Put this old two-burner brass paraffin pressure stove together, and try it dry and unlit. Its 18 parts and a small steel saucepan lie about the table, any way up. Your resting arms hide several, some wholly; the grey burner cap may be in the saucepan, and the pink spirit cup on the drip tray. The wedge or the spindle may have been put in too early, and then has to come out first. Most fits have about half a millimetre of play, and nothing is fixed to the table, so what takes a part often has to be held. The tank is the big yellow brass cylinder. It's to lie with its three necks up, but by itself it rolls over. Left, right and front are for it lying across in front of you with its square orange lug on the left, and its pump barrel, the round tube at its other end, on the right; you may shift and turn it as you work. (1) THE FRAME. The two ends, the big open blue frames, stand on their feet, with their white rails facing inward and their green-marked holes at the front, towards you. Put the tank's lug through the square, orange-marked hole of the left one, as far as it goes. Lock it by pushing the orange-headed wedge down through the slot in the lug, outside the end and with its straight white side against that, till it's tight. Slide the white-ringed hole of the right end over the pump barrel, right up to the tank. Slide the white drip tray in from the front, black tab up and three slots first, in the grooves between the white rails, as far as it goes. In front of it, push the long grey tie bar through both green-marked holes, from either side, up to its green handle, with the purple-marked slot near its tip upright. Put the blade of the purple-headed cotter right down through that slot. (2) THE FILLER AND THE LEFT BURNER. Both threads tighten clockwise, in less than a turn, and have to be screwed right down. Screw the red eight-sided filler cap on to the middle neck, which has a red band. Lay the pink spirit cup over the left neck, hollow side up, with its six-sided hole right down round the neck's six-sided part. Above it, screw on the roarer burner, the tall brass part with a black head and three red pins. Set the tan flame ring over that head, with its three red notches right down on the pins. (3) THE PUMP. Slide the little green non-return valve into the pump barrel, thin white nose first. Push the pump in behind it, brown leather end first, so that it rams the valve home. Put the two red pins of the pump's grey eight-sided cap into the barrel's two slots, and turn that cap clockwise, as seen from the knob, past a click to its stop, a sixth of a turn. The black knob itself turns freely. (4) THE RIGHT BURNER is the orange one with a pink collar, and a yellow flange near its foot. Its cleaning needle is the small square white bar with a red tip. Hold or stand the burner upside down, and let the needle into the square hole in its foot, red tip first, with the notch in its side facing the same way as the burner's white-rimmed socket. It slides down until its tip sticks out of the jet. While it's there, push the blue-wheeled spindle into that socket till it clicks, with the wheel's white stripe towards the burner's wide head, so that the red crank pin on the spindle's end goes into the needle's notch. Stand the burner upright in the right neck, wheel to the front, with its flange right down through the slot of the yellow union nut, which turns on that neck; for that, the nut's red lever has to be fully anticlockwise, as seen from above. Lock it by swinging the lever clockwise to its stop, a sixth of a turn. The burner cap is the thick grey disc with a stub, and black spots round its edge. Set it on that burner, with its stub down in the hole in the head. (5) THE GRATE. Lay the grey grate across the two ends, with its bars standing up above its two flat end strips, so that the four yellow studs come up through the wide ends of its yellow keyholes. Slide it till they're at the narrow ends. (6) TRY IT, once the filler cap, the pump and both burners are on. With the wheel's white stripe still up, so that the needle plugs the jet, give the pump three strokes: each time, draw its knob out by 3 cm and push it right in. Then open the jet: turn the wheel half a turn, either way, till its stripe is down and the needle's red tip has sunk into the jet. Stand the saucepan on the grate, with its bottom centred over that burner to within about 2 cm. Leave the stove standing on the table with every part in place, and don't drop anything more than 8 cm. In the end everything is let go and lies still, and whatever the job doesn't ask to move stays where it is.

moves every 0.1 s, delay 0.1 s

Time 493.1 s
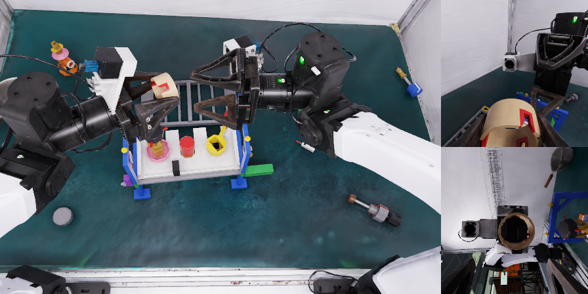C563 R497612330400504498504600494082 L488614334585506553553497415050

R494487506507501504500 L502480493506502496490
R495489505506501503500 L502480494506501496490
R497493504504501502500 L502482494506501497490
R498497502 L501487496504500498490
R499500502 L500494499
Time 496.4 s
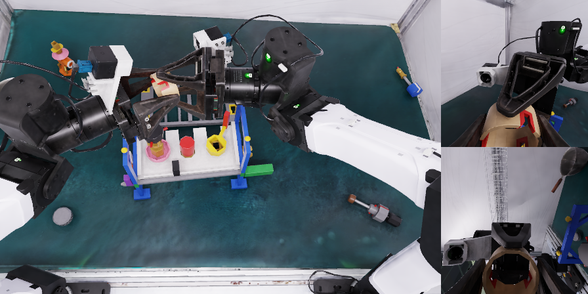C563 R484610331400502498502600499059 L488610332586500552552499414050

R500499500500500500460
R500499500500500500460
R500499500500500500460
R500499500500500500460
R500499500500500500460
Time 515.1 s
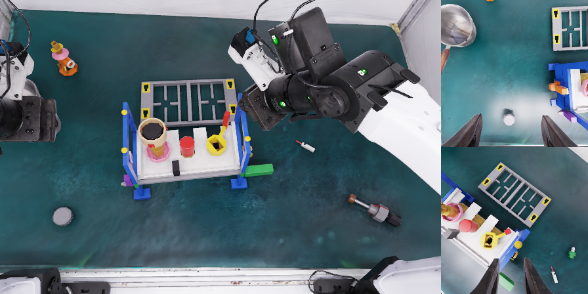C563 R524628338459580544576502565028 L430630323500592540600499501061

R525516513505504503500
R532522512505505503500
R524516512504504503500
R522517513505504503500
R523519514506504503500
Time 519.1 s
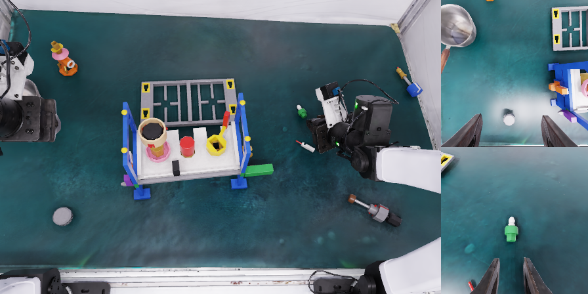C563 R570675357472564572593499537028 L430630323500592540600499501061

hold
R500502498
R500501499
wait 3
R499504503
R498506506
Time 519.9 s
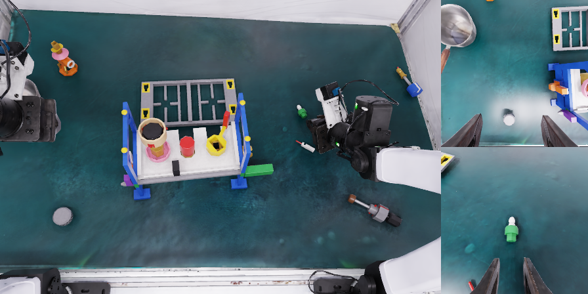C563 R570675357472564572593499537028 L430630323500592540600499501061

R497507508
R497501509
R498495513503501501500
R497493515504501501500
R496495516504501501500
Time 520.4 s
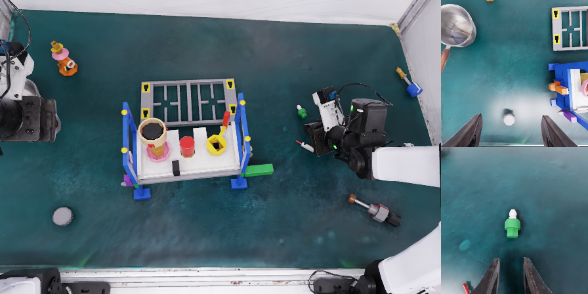C563 R570680357472566569593500537028 L430630323500592540600499501061

R495497515503501501500
R495496513503501500500
R496493512503501500500
R497491510503501500500
R498491509503501500500
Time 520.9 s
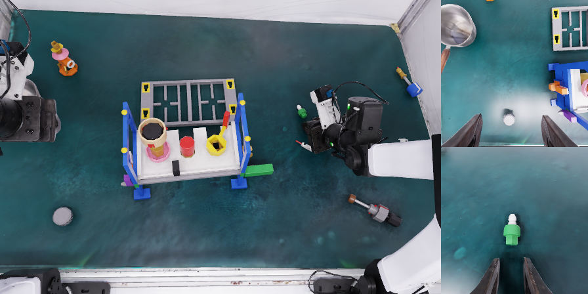C563 R569681359472566569593500538028 L430630323500592540600499501061

R498492508503501500500
R498493508
R499493507
R499496505
R500498502
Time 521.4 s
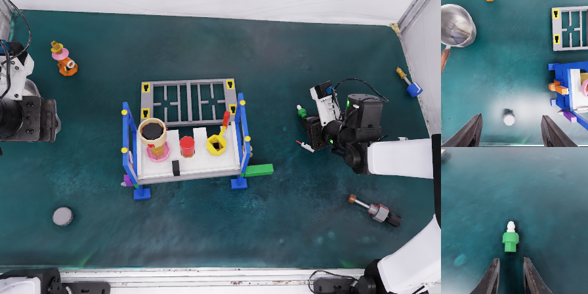C563 R569680361472564571593499537028 L430630323500592540600499501061

hold
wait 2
R498503502
R497505504
R496506506
R496506506500499500500
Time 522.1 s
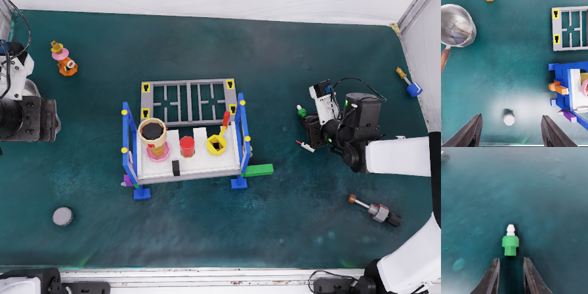C563 R568680362472564571593499537028 L430630323500592540600499501061

R498502505
R499502504
R498502503
R498502502500499500492
R499501501500499500492
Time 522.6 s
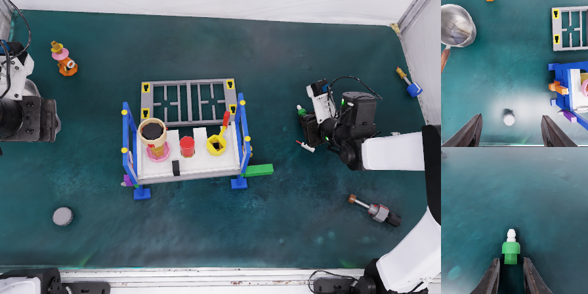C563 R567682364472564571593499537027 L430630323500592540600499501061

R500501500500500500495
hold
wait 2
R500501499500500500495
R500501500500500500495
hold
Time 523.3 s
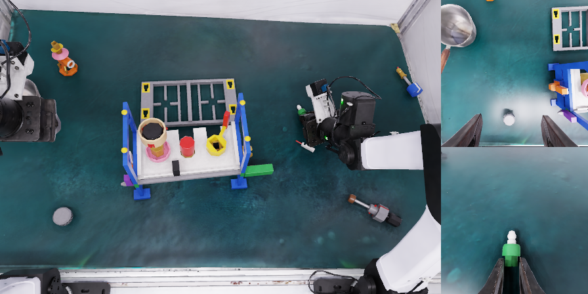C563 R567682364472564572593499537018 L430630323500592540600499501061

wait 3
R500500500
R499500501
R498500502
R498500503
R499500503
R499500502
hold
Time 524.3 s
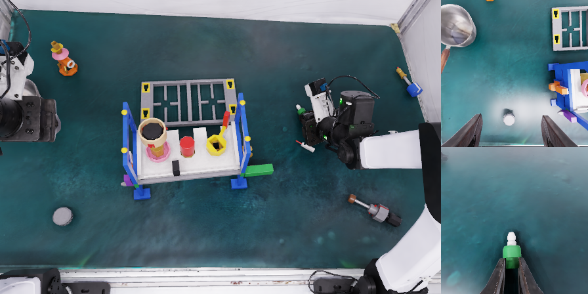C563 R566682365472564572593499538016 L430630323500592540600499501061

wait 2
R500500501499500500492
R500500501499500500492
R500501500499500500495
hold
R500502498
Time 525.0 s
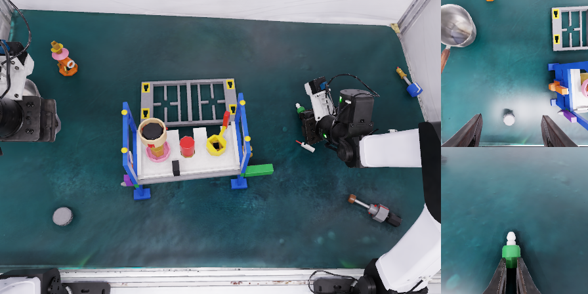C563 R566682366472564572593499538013 L430630323500592540600499501061

R500501499500500500504
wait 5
R500490499499499500500
R499479499499498499500
R493475499497491497500
R488472500496485494500
R483473499496478493500
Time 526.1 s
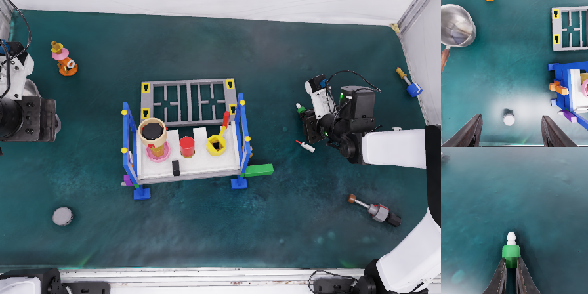C563 R566679366471567569592499540013 L430630323500592540600499501061

R481479492494475492500
R479483483493472492500
R479482479493471493500
R479480477494470495500
R479477475495470496500
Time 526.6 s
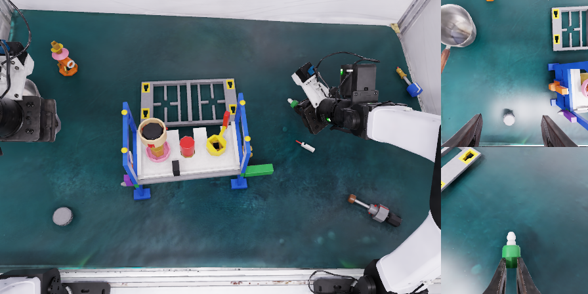C563 R560673365461574554577495563013 L430630323500592540600499501061

R478477472495470498500
R478477469496469499500
R478478467496469501500
R479478465497469502500
R479481464497469504500
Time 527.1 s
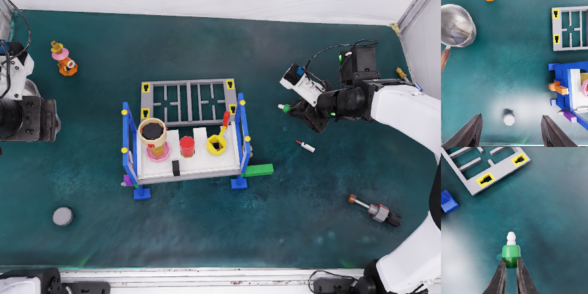C563 R554668359449579535553496585013 L430630323500592540600499501061

R479483463497469506500
R479488462497469508500
R479493462497469510500
R479503460497470511500
R480508461497471512500
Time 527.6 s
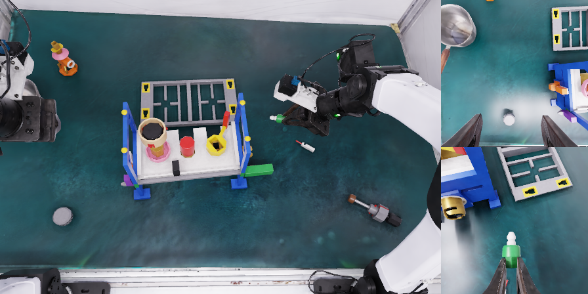C563 R548665350438577515521498598013 L430630323500592540600499501061

R484504469498478511500
R487506473498483511500
R489505476498487510500
R490508477497489509500
R492509477496491508500
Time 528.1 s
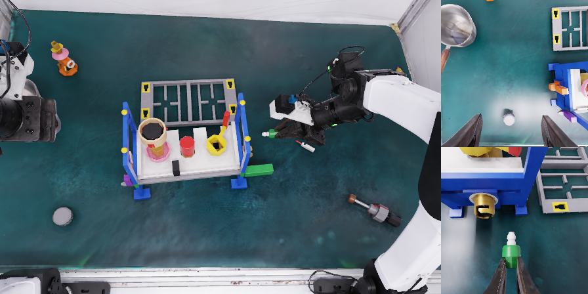C563 R544669343430571501499498600013 L430630323500592540600499501061

R493507480496492508500
R493505482497493508500
R493504484497494507500
R494504483497495507500
R494504484497495507500
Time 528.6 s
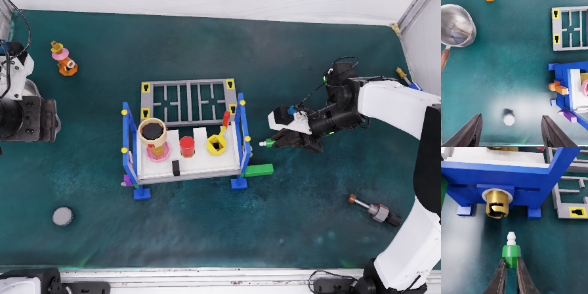C563 R542673339428569495492498600013 L430630323500592540600499501061

R494502485497496506500
R495500488496497506500
R495498489496498505500
R495498489496498505500
R496497490496498505500
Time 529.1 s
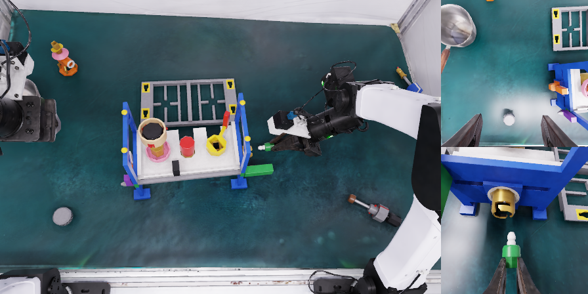C563 R542674338427568494489497599013 L430630323500592540600499501061

R496497489496498505500
R497498490496499504500
R498499491496499502500
R499499494497500501500
R500499497
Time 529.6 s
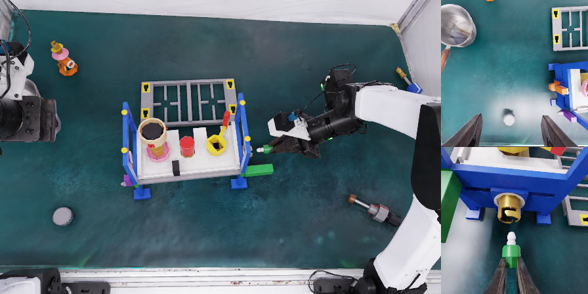C563 R541674336424564491488499599013 L430630323500592540600499501061

hold
hold
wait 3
R497499500
R494499500
R491498500
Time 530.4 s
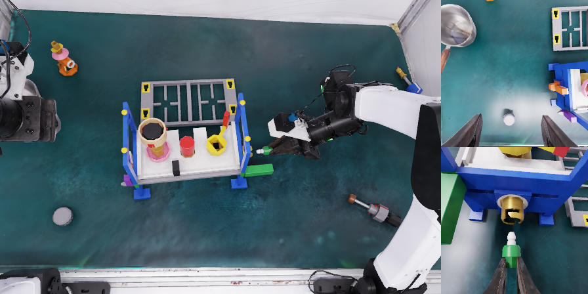C563 R540674335424564490487501599013 L430630323500592540600499501061

R490497501501501501500
R490496503
R490494505503502501500
R492493506503502501500
R490491506504502501500
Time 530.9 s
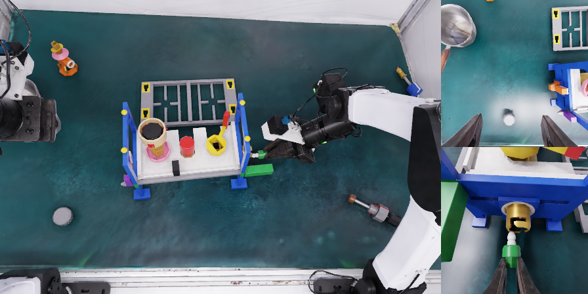C563 R538675333424564488488504599013 L430630323500592540600499501061

R488490506505501502500
R488490506506500502500
R490490506506500502500
R492490506506500502500
R493489506505500502500
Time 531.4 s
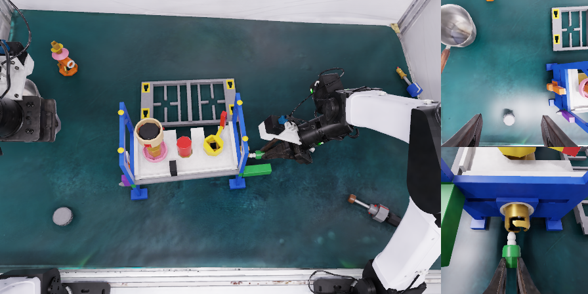C563 R536675333424564489490505599013 L430630323500592540600499501061

R493489506505499502500
R493489506506499502500
R494490506505499502500
R495491505504500502500
R497494504503500502500
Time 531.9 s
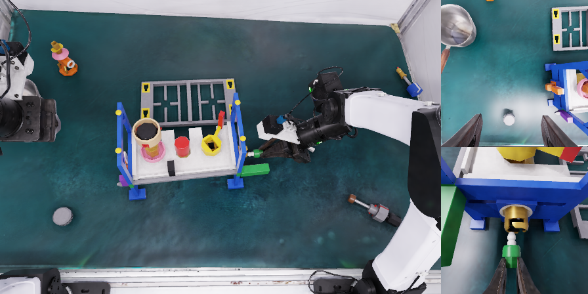C563 R535674333424564490489502599013 L430630323500592540600499501061

R501498504
R505501503
R505502502
R504502501
R504502501
R503502501
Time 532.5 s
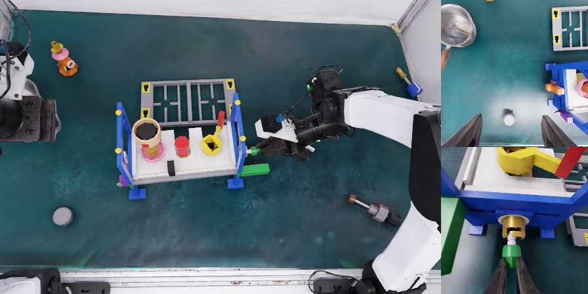C563 R533672334422562491488499599013 L430630323500592540600499501061

R502502500
R501502499
R501502499
R501502499
hold
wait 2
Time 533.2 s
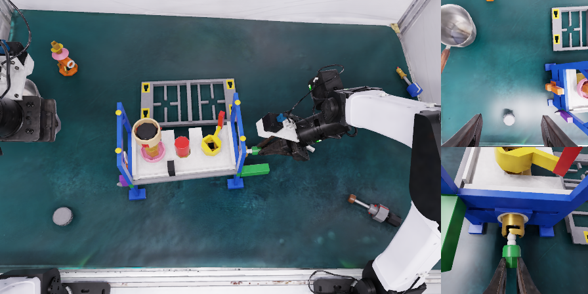C563 R534672334422562491489500599013 L430630323500592540600499501061

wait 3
R498501501
R496501501500499499500
R495501502
R494502502
R495504499
R495505498
